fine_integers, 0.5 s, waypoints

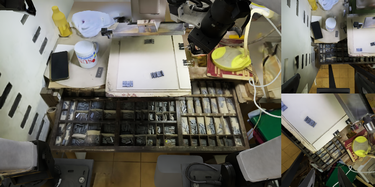R 324 -152 178, 34 11 -93, 78 -59 21, 36. L 271 275 317, 47 0 -88, 0 -100 0, 92. Camera -88 -20 556, 55 4 -83, 4 -100 -2
32444,-15198,17816,26938,13877,5487,3573,27053,27452,31674,-30446,-74,-7684,9180

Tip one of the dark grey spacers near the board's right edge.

35823,-7394,7670,20474,22141,3081,3466,27053,27452,31676,-30446,-74,-7685,9180
